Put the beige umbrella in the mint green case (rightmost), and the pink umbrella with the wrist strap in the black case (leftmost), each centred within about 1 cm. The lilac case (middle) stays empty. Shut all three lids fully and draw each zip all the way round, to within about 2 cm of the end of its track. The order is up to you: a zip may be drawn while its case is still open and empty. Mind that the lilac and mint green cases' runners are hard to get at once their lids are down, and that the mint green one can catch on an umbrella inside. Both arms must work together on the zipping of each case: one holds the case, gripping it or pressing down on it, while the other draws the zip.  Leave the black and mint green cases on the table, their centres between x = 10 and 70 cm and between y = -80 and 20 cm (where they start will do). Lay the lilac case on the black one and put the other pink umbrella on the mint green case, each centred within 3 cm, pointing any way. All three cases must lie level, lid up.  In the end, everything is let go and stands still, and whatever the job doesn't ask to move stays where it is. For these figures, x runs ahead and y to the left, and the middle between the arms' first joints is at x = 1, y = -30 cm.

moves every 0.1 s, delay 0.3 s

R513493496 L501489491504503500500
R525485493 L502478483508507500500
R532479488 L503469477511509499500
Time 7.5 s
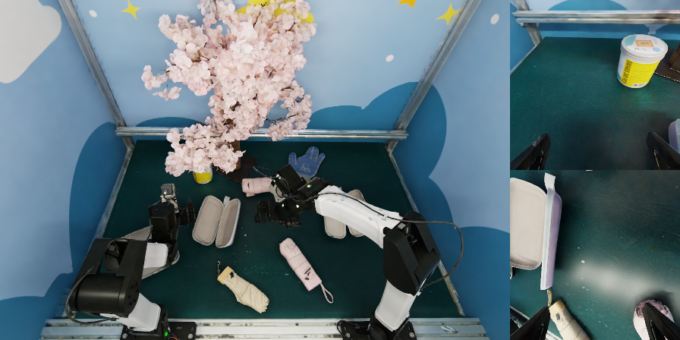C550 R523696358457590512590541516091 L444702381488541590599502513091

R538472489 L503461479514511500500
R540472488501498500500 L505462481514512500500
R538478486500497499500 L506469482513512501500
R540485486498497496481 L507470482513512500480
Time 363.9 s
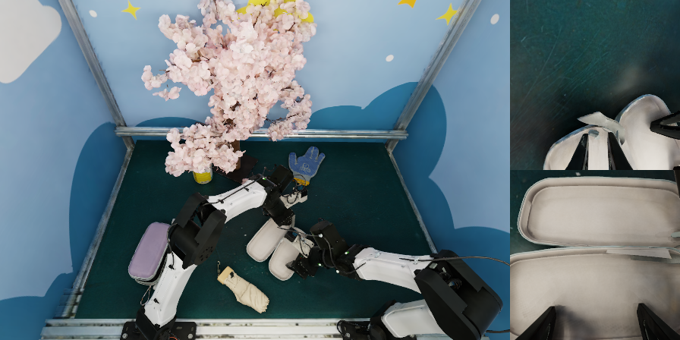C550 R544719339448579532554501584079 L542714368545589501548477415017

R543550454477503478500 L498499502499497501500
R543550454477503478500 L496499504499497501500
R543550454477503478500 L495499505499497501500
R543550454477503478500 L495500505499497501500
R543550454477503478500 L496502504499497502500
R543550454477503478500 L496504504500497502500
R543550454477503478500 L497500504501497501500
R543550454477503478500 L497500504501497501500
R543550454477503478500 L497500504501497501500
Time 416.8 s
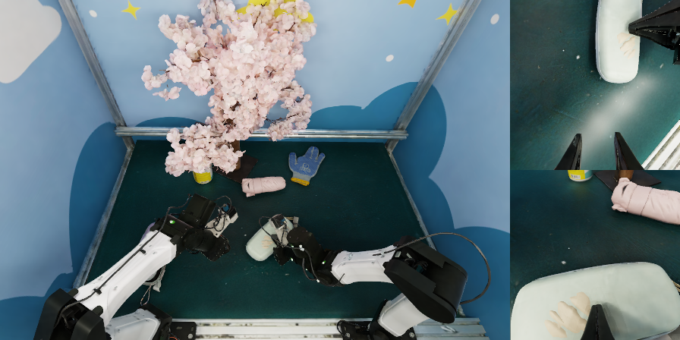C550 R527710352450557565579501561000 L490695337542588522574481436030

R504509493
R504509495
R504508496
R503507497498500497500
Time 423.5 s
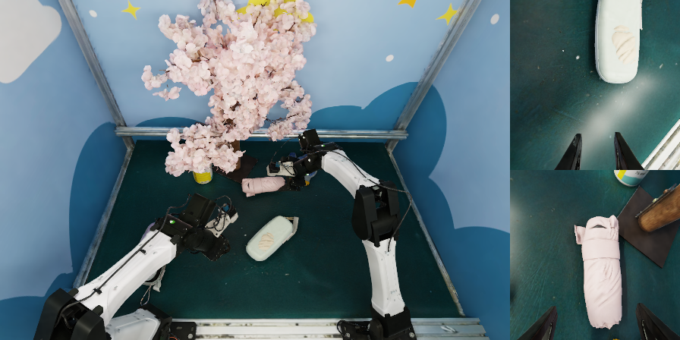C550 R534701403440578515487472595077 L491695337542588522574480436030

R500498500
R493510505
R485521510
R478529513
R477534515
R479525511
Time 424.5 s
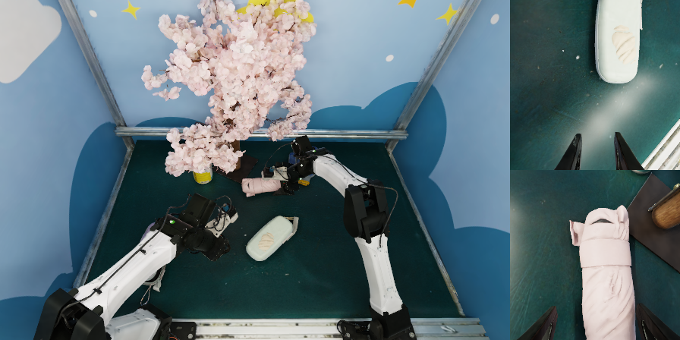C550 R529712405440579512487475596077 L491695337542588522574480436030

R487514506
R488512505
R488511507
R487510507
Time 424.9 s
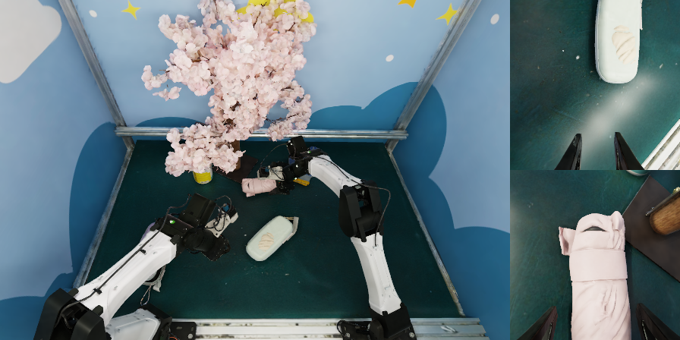C550 R526714407440578514487474596077 L491695337542588522574480436030

R487511507
R488511506
R490509505
R492507504
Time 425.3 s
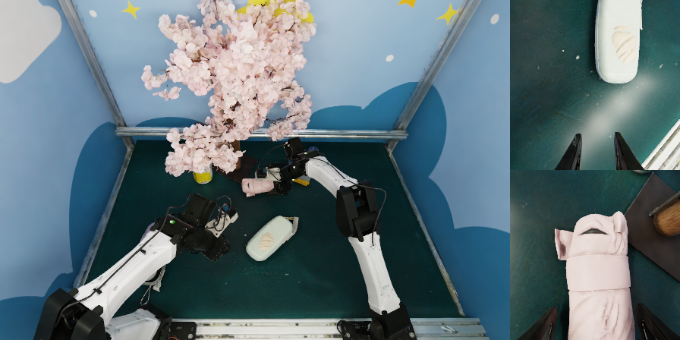C550 R524716408440579514487474596077 L491695337542588522574480436030

R494505504
R494505504
R494505504
R494505504
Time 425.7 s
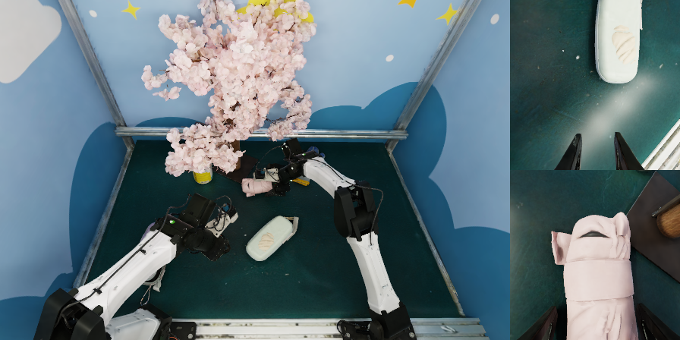C550 R523717408440579513487474596077 L491695337542588522574480436030

R495505503
R496503502
R499504501
R500504500
R501504499
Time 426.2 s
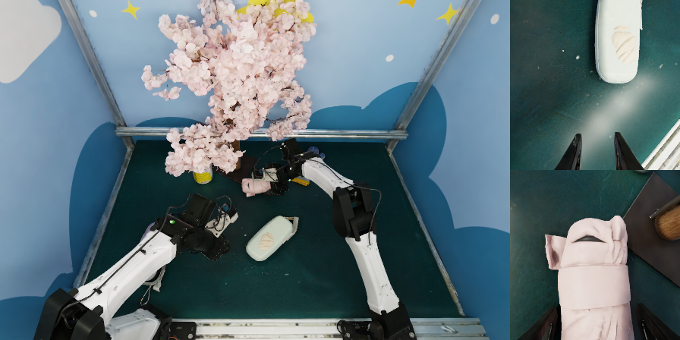C550 R521718409440579515488473595077 L491695337542588522574480436030

R501504499
R501504499
R501504499
R501504499
R501504499
R501503499
R501503499
R501503499
R501503499
R501503499
R501502499500500500494
R501502499500500500494
R501502499500500500488
R501501499500500499488
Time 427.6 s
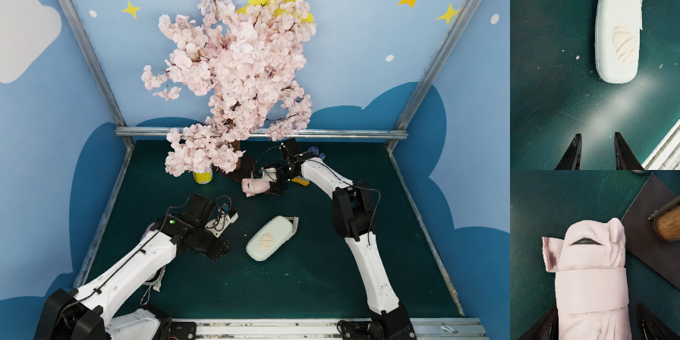C550 R521718409440579515488472595076 L491695337542588522574480436030

R501501499500500499488
R501500499500501500488
R501500499500500500488
R501499499500500500488
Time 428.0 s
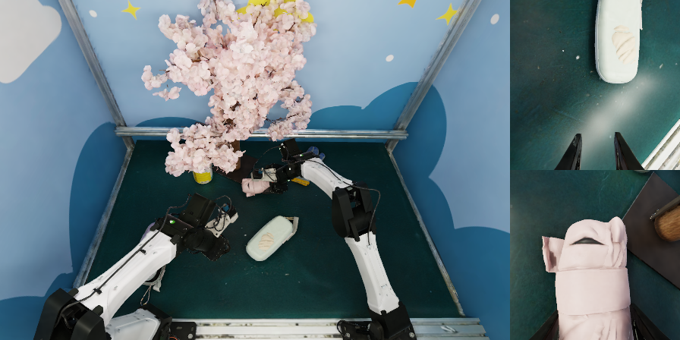C550 R521718409440579515488472595061 L491695337542588522574480436030

R502499499500500499488
R502499499499501499488
R502499499499501499494
R506488493500500499494
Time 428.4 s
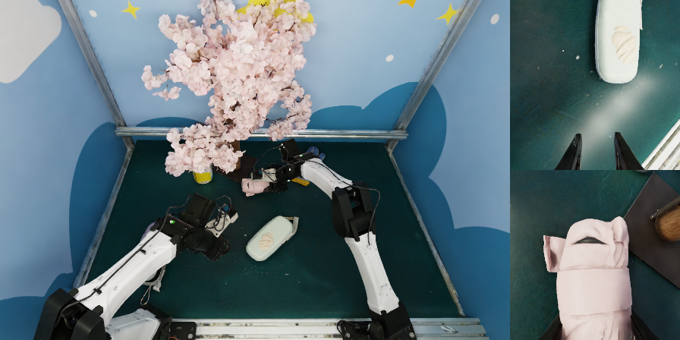C550 R521718409440578515488472595051 L491695337542588522574480436030

R510476487500500499494
R514466477499499500504
R515457471
R511452465501492501500
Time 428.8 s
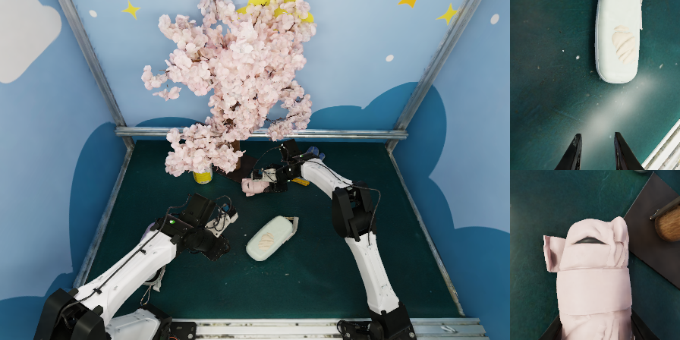C550 R521718409440578516488471595051 L491695337542588522574480436030

R506447464503487503500
R501444471506485506500
R497441470508483508500
R495440466508481510500
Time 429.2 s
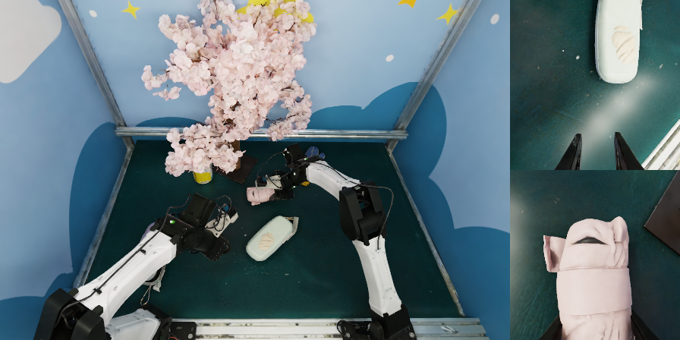C550 R527717397445583508484480597051 L491695337542588522574480436030

R493441465507481511500
R490445462506480512500
R487448458506478512500
R485453459505480512500
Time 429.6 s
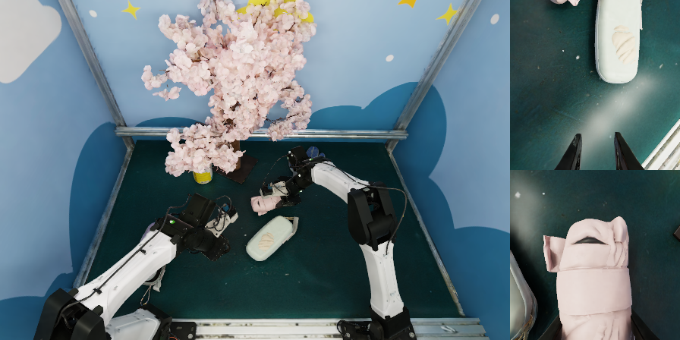C550 R531713387447585501471481594051 L491695337542588522574480436030

R483456457504479512500
R482459455503479512500
R483462460503481512500
R483463463503482512500
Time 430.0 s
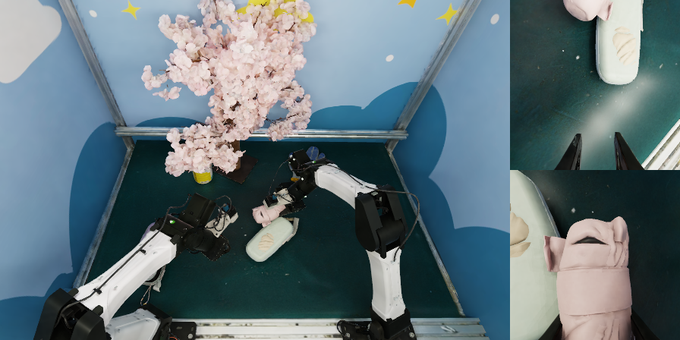C550 R531709376446584492455480587051 L491695337542588522574480436030

R485464467503484512500
R486466470502486511500
R487467473502488511500
R487467477502490510500
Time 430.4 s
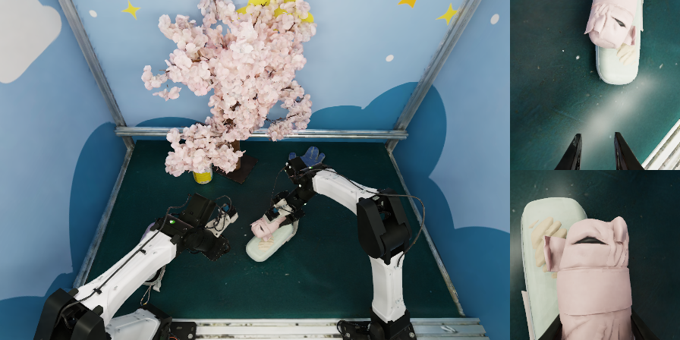C550 R529708364447583483441479578051 L491695337542588522574480436030

R488467483502492511500
R489470487501494510500
R489473489501495510500
R489475490501496510500
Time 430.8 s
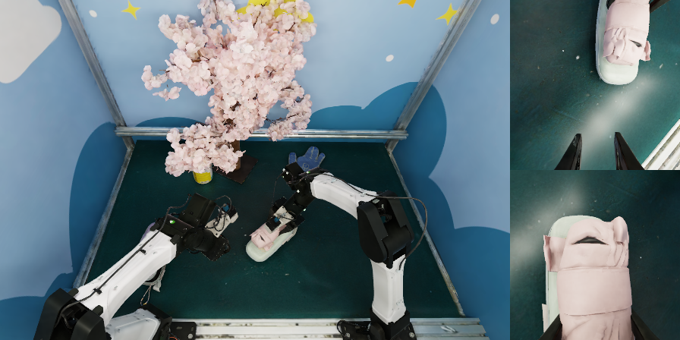C550 R528708357449583477433478571051 L491695337542588522574480436030

R489476490501496510500
R489478490501496509500
R489478491501496509500
R490478491501496508500
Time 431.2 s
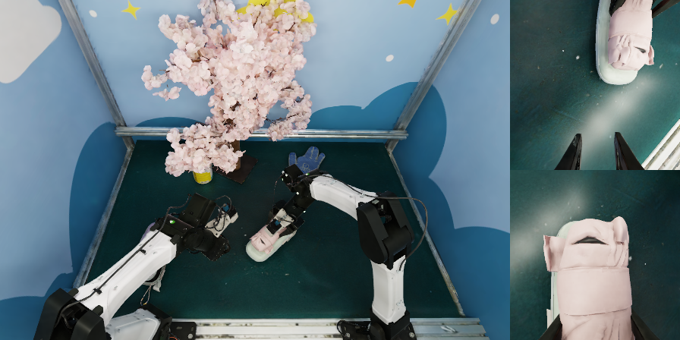C550 R528708355449582476431478569051 L491695337542588522574480436030

R490478492500497507500
R490478492500497507500
R491478493500498507500
R491478493500498507500
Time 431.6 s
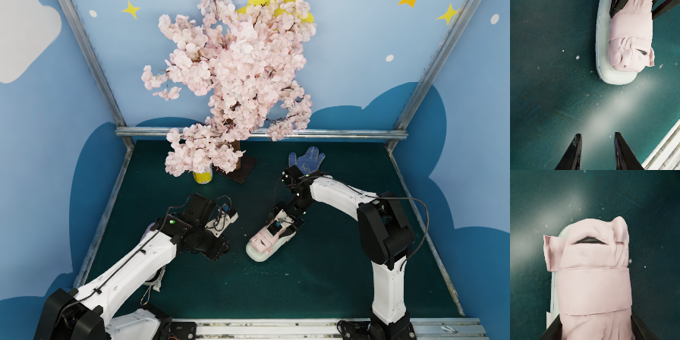C550 R527709355447581475431476568051 L491695337542588522574480436030

R492478494500498506500
R494480497500499506500
R495483501501500505500
R496488504501501504500
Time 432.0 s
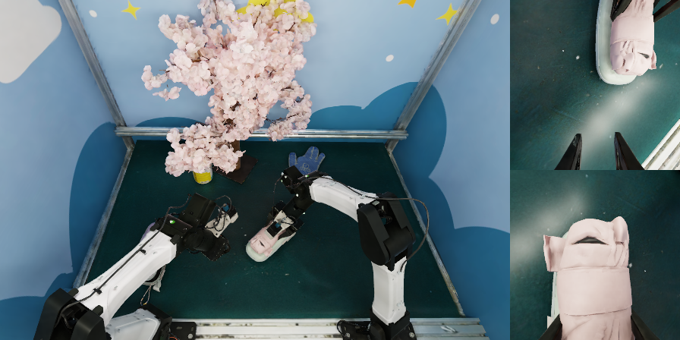C550 R526707353447581474429475566051 L491695337542588522574480436030

R498493505
R499497505
R499498505
R499499504
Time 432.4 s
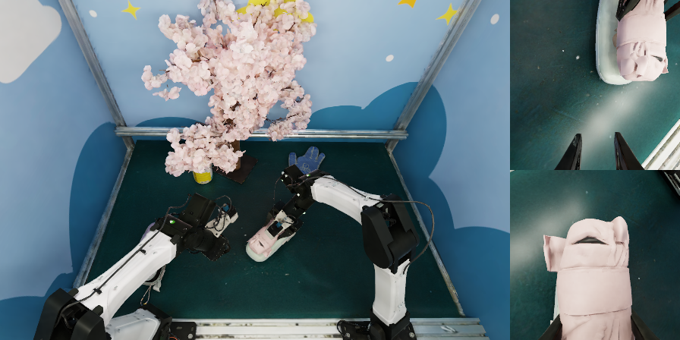C550 R525704352444579473430473566051 L491695337542588522574480436030

R499499503
hold
hold
hold
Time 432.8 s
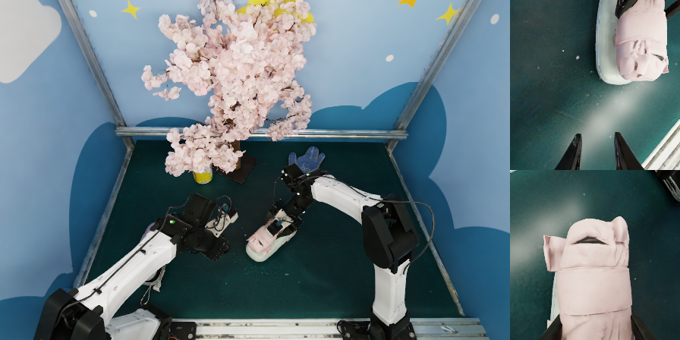C550 R524703352443578473430472566051 L491695337542588522574480436030

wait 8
R502504499
R503507497
R504508497
R504509496
R503508497
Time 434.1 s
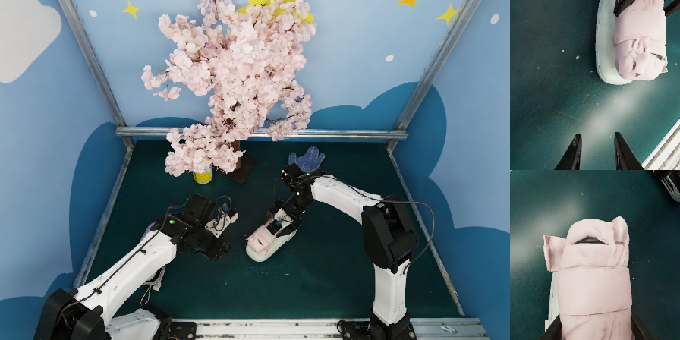C550 R524703353443578474431471566051 L491695337542588522574480436030

R503508498
R503508498
R503509497
R503509497
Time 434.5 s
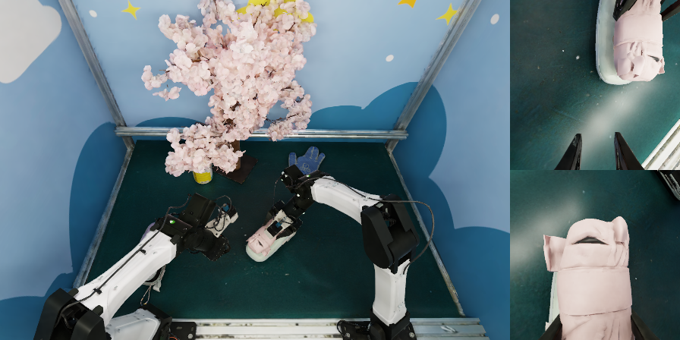C550 R524704352443578474431471566051 L491695337542588522574480436030

R504510497
R503509497
R503510497
R503510497
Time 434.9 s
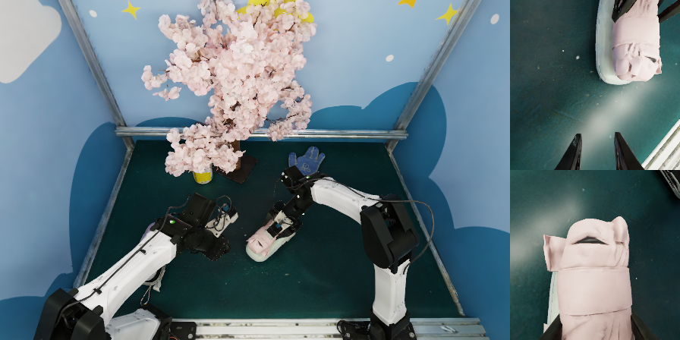C550 R524705352443578475431470566051 L491695337542588522574480436030

R504509497
R504509497
R504509497
R504508497
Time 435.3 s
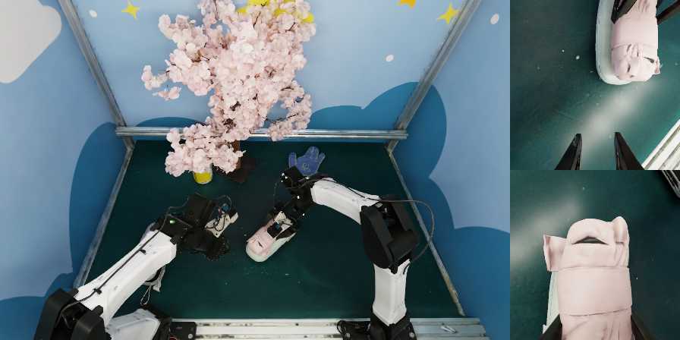C550 R524706352442578475431470566051 L491695337542588522574480436030

R504508497
R503508497
R503506498
R502505500
R501504501
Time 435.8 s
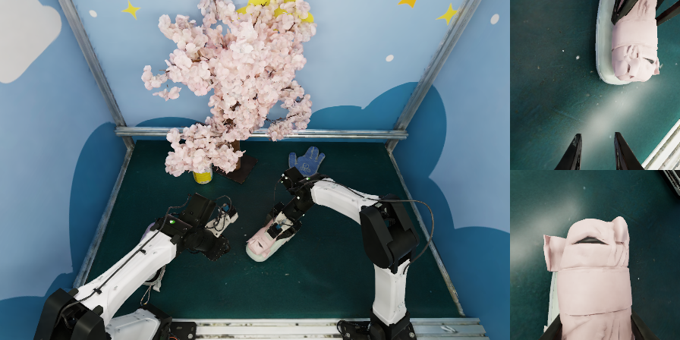C550 R525707352443578475431471566051 L491695337542588522574480436030

R501503500
R500503500
R500503500
R500502500
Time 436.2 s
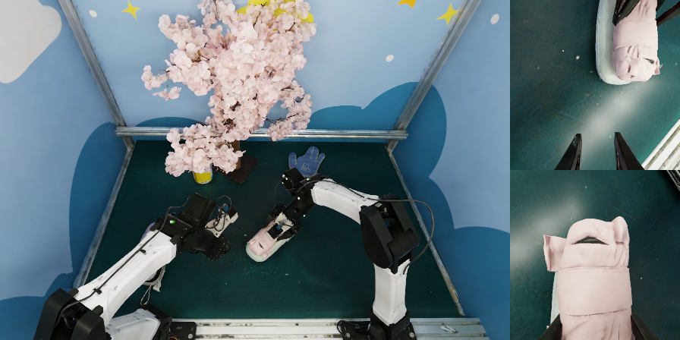C550 R525707352443578474431471566051 L491695337542588522574480436030

hold
hold
hold
R500501500
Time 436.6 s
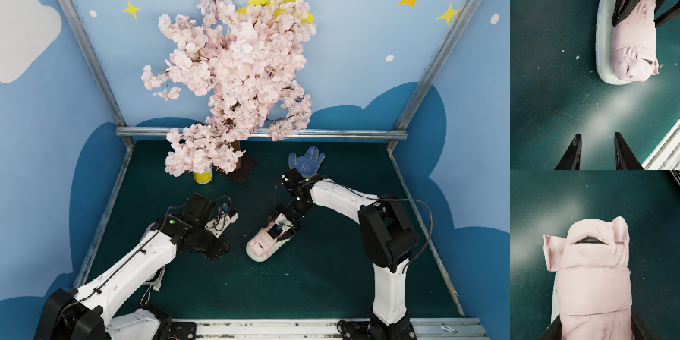C550 R525708352443578474431472566051 L491695337542588522574480436030

hold
R500502500
R500503500
R500503500
R500504500
R500503499
R500503499
R501503499
R501503499
R501503499
R501502499
R501502499
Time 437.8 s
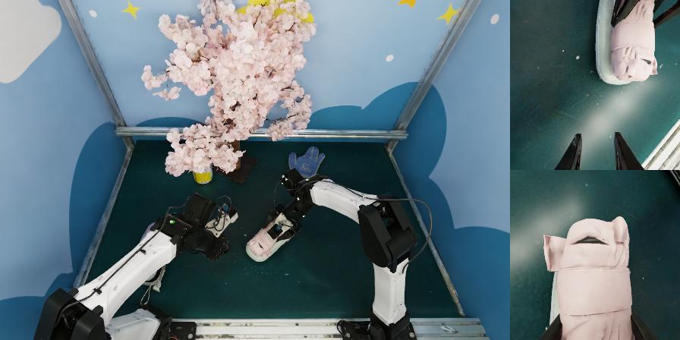C550 R525708352443578474431471566051 L491695337542588522574480436030

hold
hold
hold
R501501499500500500523
